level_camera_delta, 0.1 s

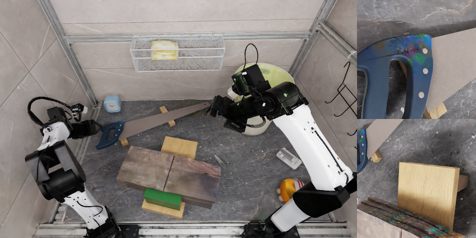R 122 508 424, -48 79 38, 82 56 -13, 84. L -402 720 551, 33 71 62, 91 -41 -1, 44. Camera 876, -1 77 64, 100 2 0

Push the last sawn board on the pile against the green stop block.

R503502509503502497501 L500500500500500500499
